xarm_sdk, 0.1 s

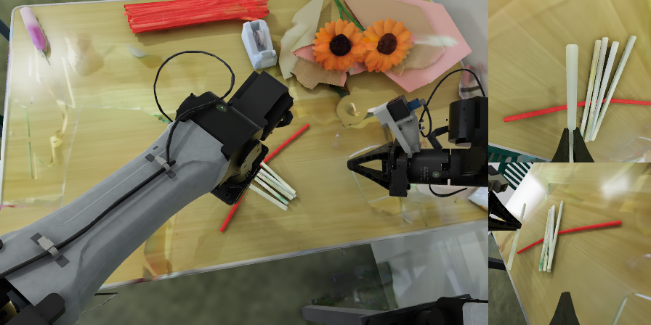R 287 -240 78, 35 76 -55, 55 -64 -54, 0. L 299 -33 67, 12 -16 -98, 71 -68 20, 6. Camera 119 36 621, 34 -14 -93, -18 -98 9
right.set_servo_cartesian([286.5, -240.2, 77.7, -135.3, -39.9, 8.2])
right.set_gripper_position(0)
left.set_servo_cartesian([299.5, -33.4, 67.1, 168.7, 2.1, 45.7])
left.set_gripper_position(51)

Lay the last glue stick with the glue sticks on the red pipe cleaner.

right.set_servo_cartesian([286.5, -240.2, 77.6, -135.2, -40.0, 8.2])
left.set_servo_cartesian([310.7, -45.5, 47.9, 168.8, 2.1, 45.8])
left.set_gripper_position(0)
